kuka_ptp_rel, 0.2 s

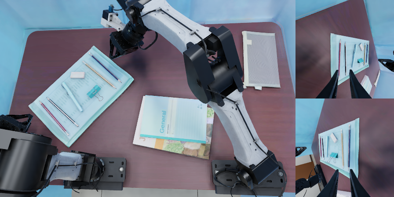R joints 37 141 125 -58 -39 1, 363 176 92, -20 63 -75, 59 -54 -61, 26. L joints 84 83 48 -57 41 28, 134 431 100, 65 -10 -76, 62 -52 59, 27. Camera -6 1 710, 33 9 -94, 3 -100 -9

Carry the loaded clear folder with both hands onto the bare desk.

R: PTP_REL {A1 0.12, A2 0.06, A3 -0.05, A4 0.13, A5 -0.02, A6 0.06}
R: GRIP(26.7)
L: PTP_REL {A1 0.02, A2 0.00, A3 -0.02, A4 -0.02, A5 0.02, A6 0.07}
L: GRIP(27.3)
